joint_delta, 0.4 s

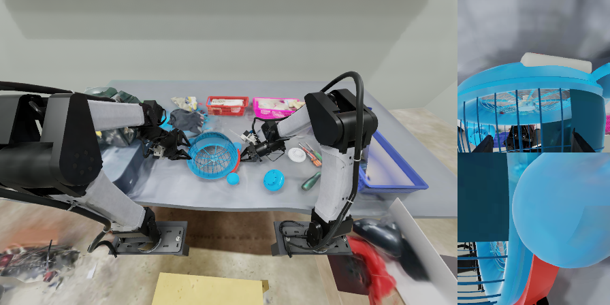R joints 13 123 63 -24 -60 -4, 312 -34 12, -14 86 -49, 28 -44 -85, 0. L joints 3 94 57 -44 35 -98, 306 179 80, 16 -55 -82, 98 17 8, 60. Camera -76 17 564, 61 -1 -79, 0 -100 1

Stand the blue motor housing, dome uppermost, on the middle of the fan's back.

R500499498503500499500 L497498505495500497499
